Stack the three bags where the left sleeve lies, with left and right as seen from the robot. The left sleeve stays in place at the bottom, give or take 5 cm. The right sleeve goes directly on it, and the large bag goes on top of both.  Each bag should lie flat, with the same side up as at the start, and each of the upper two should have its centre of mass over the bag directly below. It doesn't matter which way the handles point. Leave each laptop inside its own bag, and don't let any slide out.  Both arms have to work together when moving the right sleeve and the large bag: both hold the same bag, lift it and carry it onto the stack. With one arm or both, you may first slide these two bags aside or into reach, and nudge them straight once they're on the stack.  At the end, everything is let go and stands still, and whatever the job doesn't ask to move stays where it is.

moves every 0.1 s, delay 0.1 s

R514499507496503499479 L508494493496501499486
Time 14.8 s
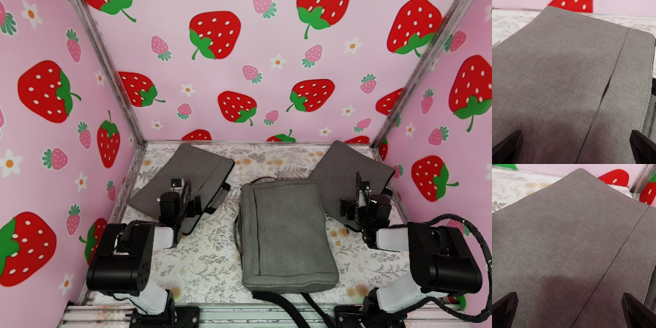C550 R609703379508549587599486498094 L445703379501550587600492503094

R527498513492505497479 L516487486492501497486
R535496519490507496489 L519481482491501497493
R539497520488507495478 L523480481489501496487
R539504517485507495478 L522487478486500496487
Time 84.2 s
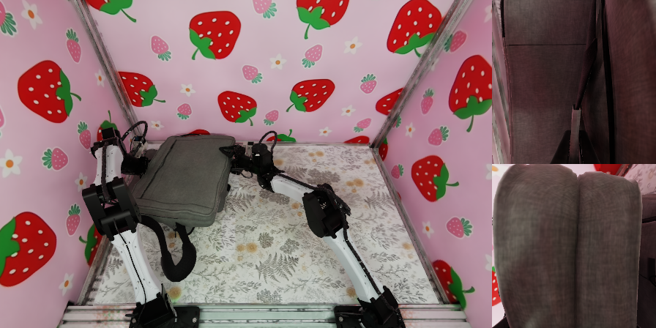C550 R476686419413511547507599489058 L403697404519590540598486485006

R497502502512496501490 L503501500506500484494
R500502500512496499490 L506500498506500485494
R501509499510495498490 L507507495505500484494
R501515498509495497490 L508511494504500484494
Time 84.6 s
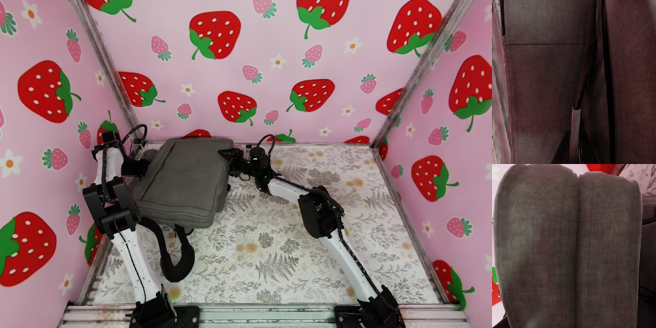C550 R475690420413510548506599491057 L401701406519589542598486484006

R501521498507494496490 L508514491503499484494
R501524496505494495490 L508517489501499485494
R501527495503494494490 L508519487499499485494
R502527495500494493490 L509520485498499486514
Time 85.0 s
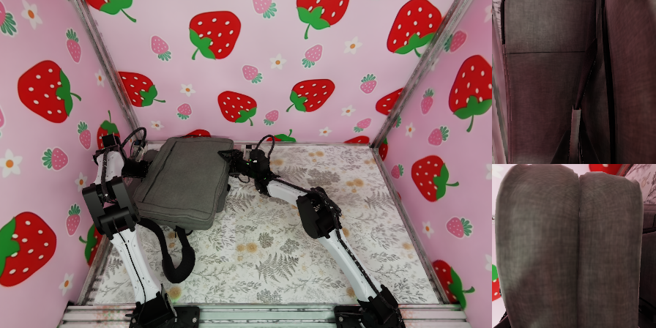C550 R475692421413507549506600496056 L401703408521586546597485483006

R502529495499494492490 L509523485497499486500
R502526494498494490514 L509522484497499486514
R502524494498494488508 L512522479493498484500
R502521493496493487529 L513521475490497483507
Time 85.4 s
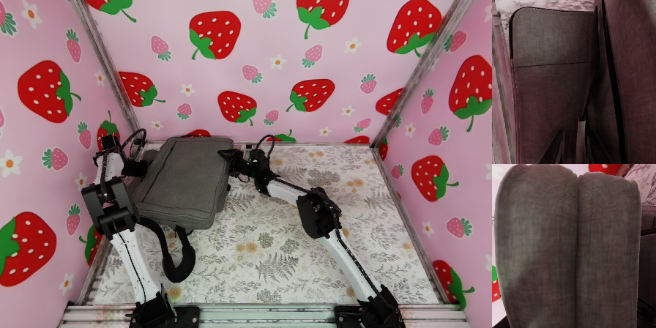C550 R475692422414509551507600494063 L400703410521583552597489479021

R499515488498490487519 L512520473489496483505
R497512484500487487515 L511514471489496483500
R488506475502483489505 L510508468488496483500
R482504469504480490500 L508498465488496483500
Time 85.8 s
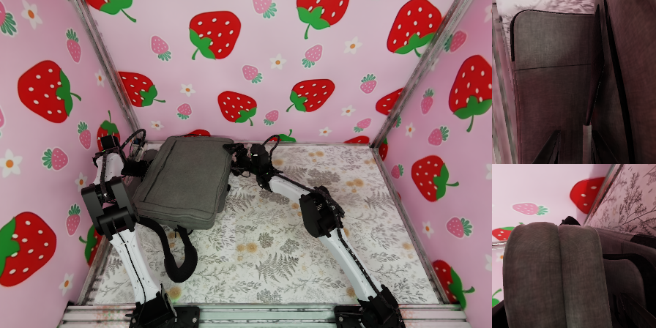C550 R480694428421519559511598483089 L399703411521583552597489479026

R479502466505478491500 L506489462488496483500
R477501466506477492500 L504483459488496483500
R476501466507476493500 L504483461489495483500
R476500466508476494500 L505490462489495483500
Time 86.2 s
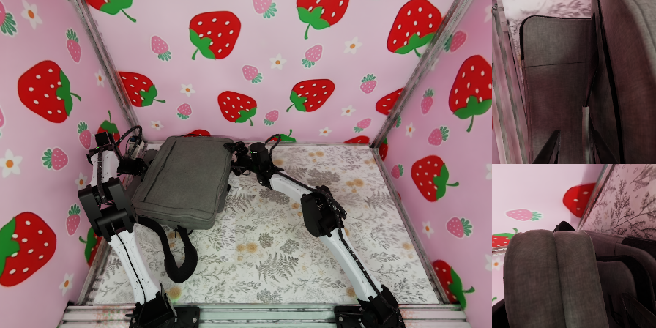C550 R481695428423524559514597478090 L398696408521583552597489478026

R476500466509476494500 L509501465488495483500
R476500466509476494500 L511507466487495482500
R477499467509476495500 L512508468487495482500
R479499469508477495500 L511506469488495482500
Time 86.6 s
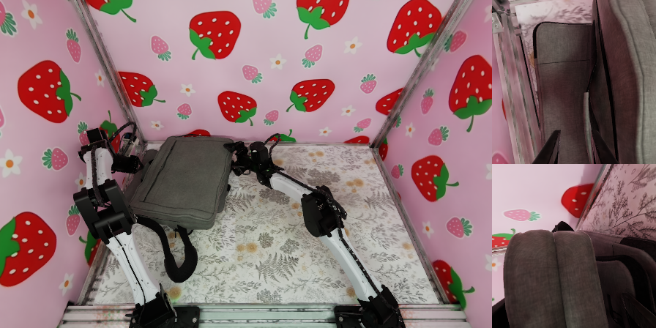C550 R481695428423526559516596479090 L396691406521583552597490478026

R480500470507479496500 L510505470489495482500
R481500473506481497500 L510505469489495482500
R483500476505483498500 L511504469489495482500
R485500480504485499500 L511504470489495483500
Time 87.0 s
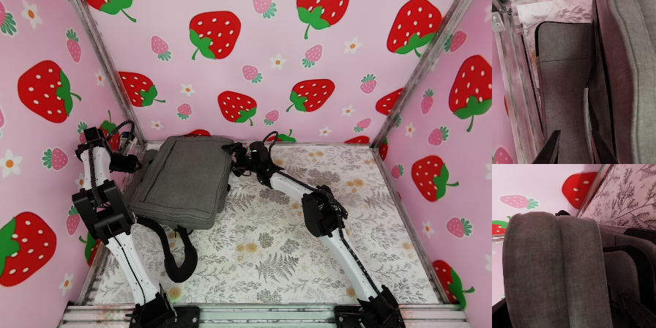C550 R480694425420526554521596483090 L395689405521583551597489478026

R490500485503489499500 L512505472489495483500
R495500492501492500500 L512508473489495483500
R499500496500495501500 L512511473489495483500
L513513473489495482500
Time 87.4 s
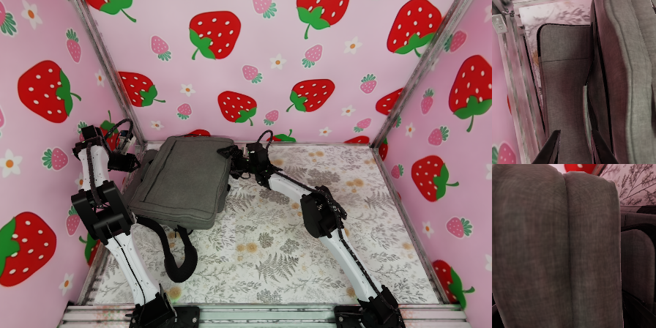C550 R476694421415526546524596489090 L395687404521583551597489478026

L512513474489495482500
R502499502 L512513474489495482500
R502500503 L512513476490495484500
R501500503 L513512481491496487500
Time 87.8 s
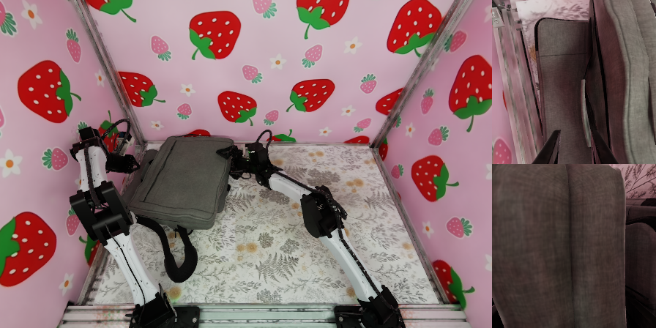C550 R476694420414526543524597489090 L394687402524583550597484480026

R500500502 L514510486493498490500
R500500502 L510504492495499494500
R501500502 L506501496498500497500
R500500502 L503500498
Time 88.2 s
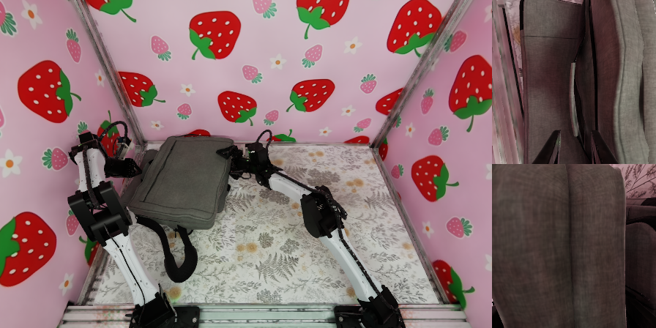C550 R476694419414526543523597489090 L397689398531583545595473484026

R500500502 L501500500
R500500502
R501501502
R501503501
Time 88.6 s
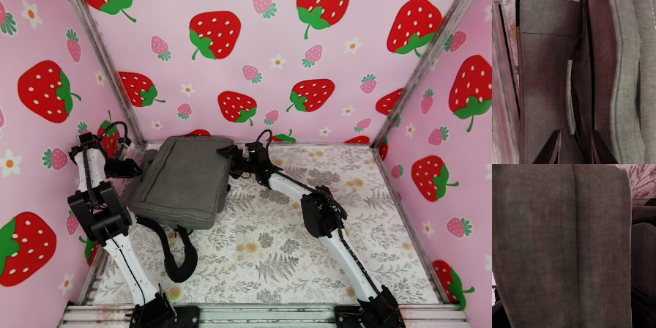C550 R476693420413525543523597489090 L398689397532583545595472484026

R501503501
R501503501
R501503501 L498500501
R500503501 L498500501
R500503501 L498500501
R500503501
R501504500
R501504500
R509504496 L501495494
R518504491 L502489486
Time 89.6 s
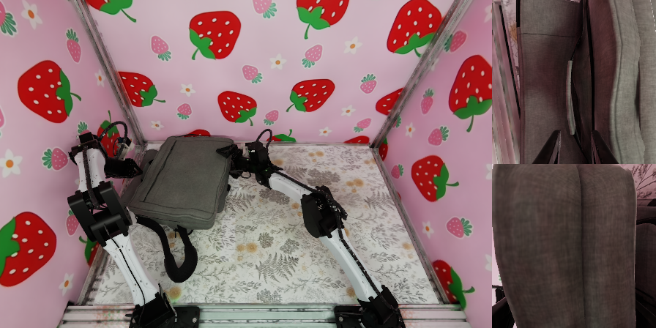C550 R476693420413525543522597489090 L398689397532583545595472484026

R526501486 L504484479
R531496484 L503481477
R533493483 L503482473500500501506
R533489481 L504486470498500500506
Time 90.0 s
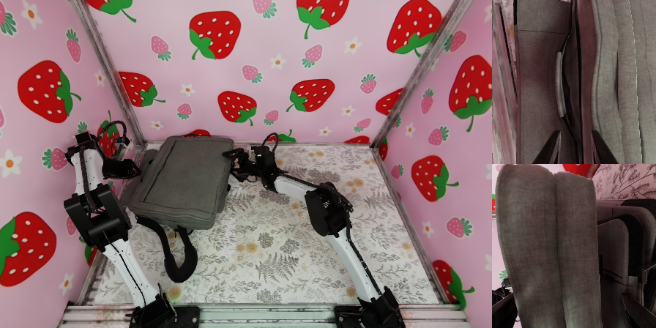C550 R483695417414525545522597488090 L400684392531583546595474484028

R533483479 L507489467498500499524
R531477480 L507491468498500499521
R525468483505498501500 L507493471498500499511
R519460485507497502500 L505494476498501499522
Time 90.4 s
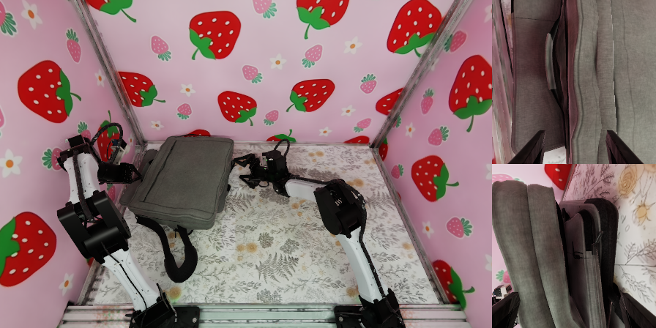C550 R495699412416531544525595481090 L402678383530583547595474484052

R513459486508497503500 L504497480498501499522
R511464487508497503500 L504500483498501498511
R509470488507497502500 L504502485497501498500
R508475489506497501500 L504501487498500498500
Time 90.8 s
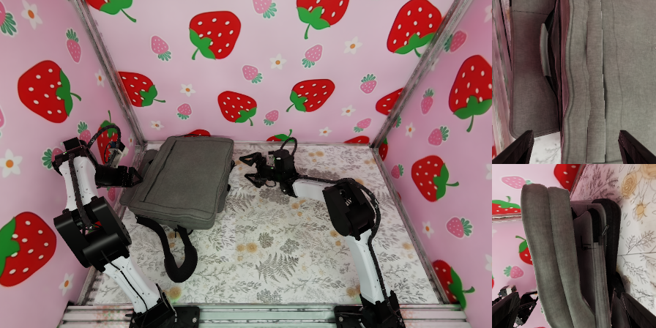C550 R500693409416529545524596483090 L403676378530583547595475484074

R508475490506497501500 L504501488
R507473490506497502500 L503500487
R507472490506497502500 L502499489
R506473491506497502500 L502500490
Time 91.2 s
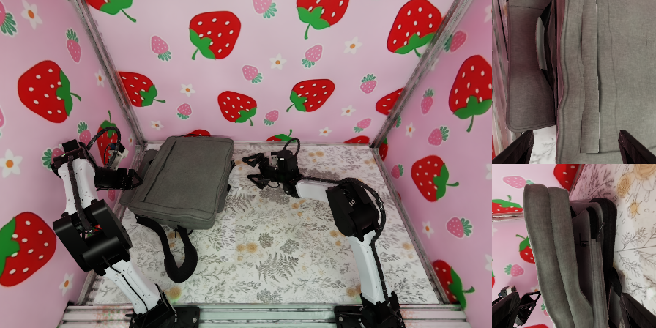C550 R502693408416529545524596483090 L404675375529583547596475484074

R504474492506497501500 L502503492498501498500
R502476492506497501500 L502504494498501498500
R501478492505497501500 L501504495498501497500
R501479492505497501500 L501504495498500497500
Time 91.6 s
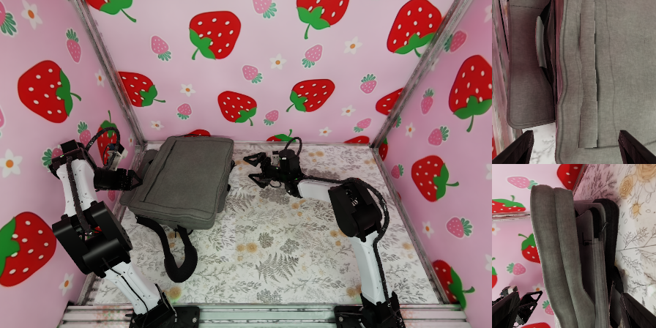C550 R503691408415528545524596484090 L404674374529583547596475484074

R501479493505498501500 L501504495498500497500
R501479493505498501500 L502504497
R500480495505498501500 L502504498
R499486497504498501500 L502503499
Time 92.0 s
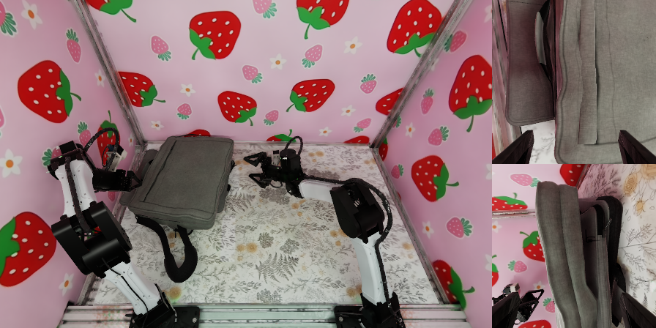C550 R504688406415527545523596486090 L404674373530584546595474484074

R499496498 L501502500
R500504499 L500502501
R500506499 L500502501
R500504500 L499502501
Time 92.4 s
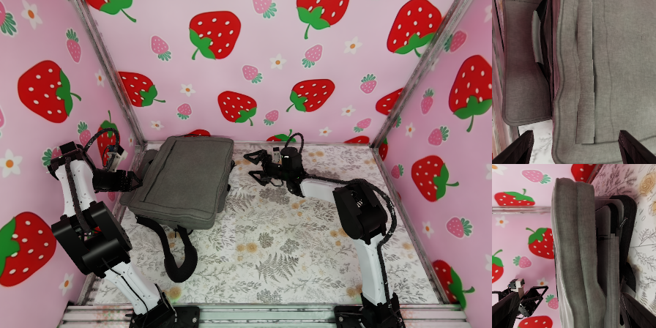C550 R503685406414525544523597490090 L404674373531583546595473484074

R500504501 L499502501
R500504501 L499502501
R500503501 L499502501
R500503501 L499502501
R500503501 L499502501
R500503501
R500503500
R500503501
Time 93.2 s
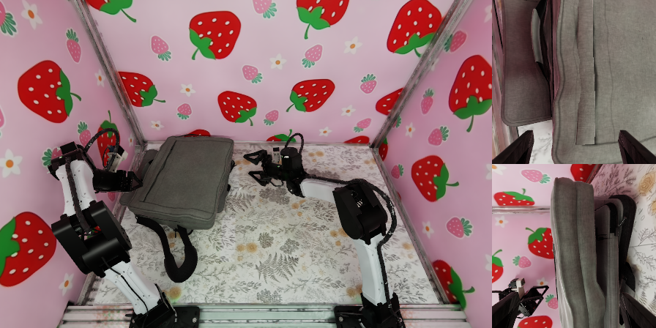C550 R503685406414525544523597490090 L404675373532583545595473484074

R500503500
R500503500
R500503501
R500503500
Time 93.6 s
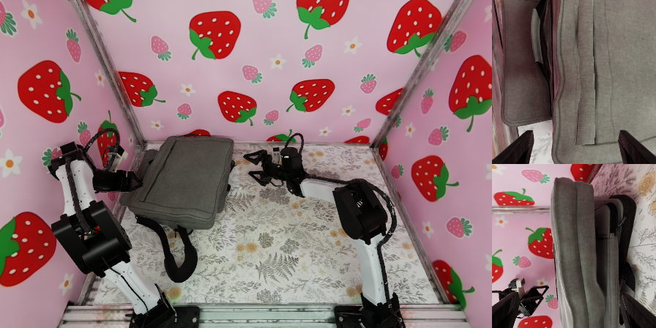C550 R503685406414525544523597490090 L404675373532583545595473484074

R500503500
R500503501
R500503501
R500502500
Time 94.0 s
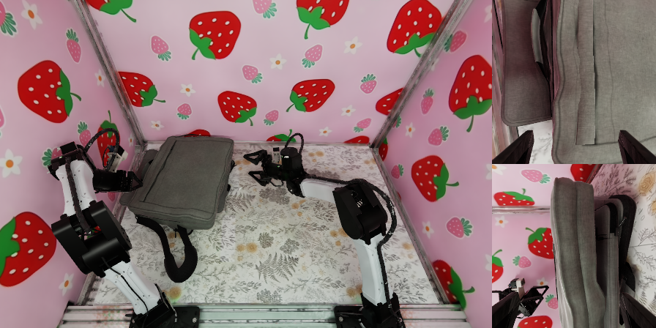C550 R503685406414525544523597490090 L404675373532583545595473484074

R500502500
R500502500
R500502500
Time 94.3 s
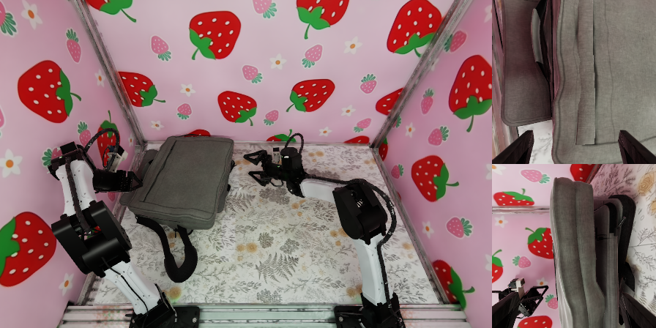C550 R503685406414525544523597490090 L404675373532583545595473484074

done
